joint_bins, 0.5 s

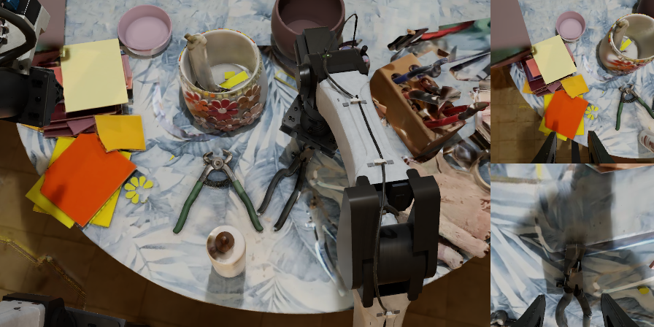R joints 20 128 106 -68 1 40, 405 -106 56, 0 -1 -100, -34 -94 1, 55. L joints 5 78 92 -75 4 5, 304 266 293, 50 -2 -87, -2 -100 1, 32. Camera 60 -55 870, 32 7 -94, 20 -98 0

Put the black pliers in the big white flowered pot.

125 137 127 139 128 128 139 128 128 128 128 128 128 88
